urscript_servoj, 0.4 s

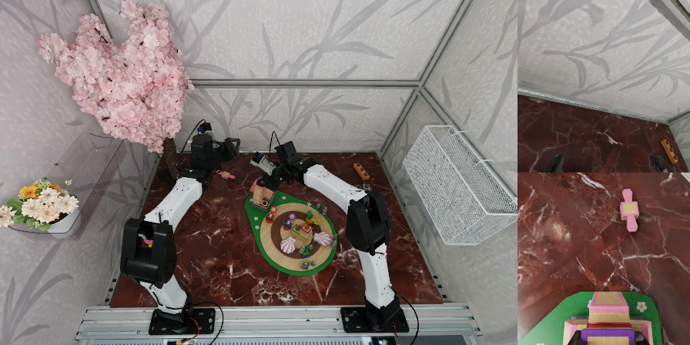R joints 32 125 108 -33 -22 -24, 456 50 141, 32 63 -71, 89 -45 0, 31. L joints -12 97 77 5 13 -36, 514 159 280, 87 -42 -26, -18 -76 62, 55. Camera -128 68 882, 64 -1 -77, -1 -100 0
servoj([0.5536, 2.1805, 1.8926, -0.5730, -0.3767, -0.4102]) # right
rq_move(171) # right
servoj([-0.2108, 1.6891, 1.3426, 0.0792, 0.2348, -0.6268]) # left
rq_move(104) # left

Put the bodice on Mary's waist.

servoj([0.5514, 2.1800, 1.8724, -0.5414, -0.3808, -0.3972]) # right
rq_move(255) # right
rq_move(103) # left
